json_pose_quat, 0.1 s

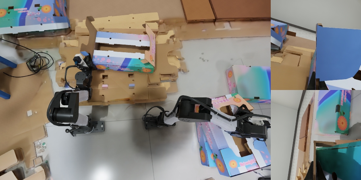R 13 -661 223, 73 -60 -32, -44 -7 -89, 3. L 399 185 225, 99 -10 13, -14 -94 30, 3. Camera -151 -29 1017, 36 -6 -93, -8 -100 3
{"right": {"position": [0.013, -0.661, 0.223], "rotation": [0.156, -0.465, 0.665, -0.564], "gripper": 0.003}, "left": {"position": [0.399, 0.185, 0.225], "rotation": [0.153, 0.657, 0.068, 0.735], "gripper": 0.003}}

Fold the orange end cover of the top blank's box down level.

{"right": {"position": [0.020, -0.660, 0.227], "rotation": [0.146, -0.473, 0.666, -0.558], "gripper": 0.000}, "left": {"position": [0.399, 0.187, 0.229], "rotation": [0.149, 0.658, 0.070, 0.735], "gripper": 0.000}}
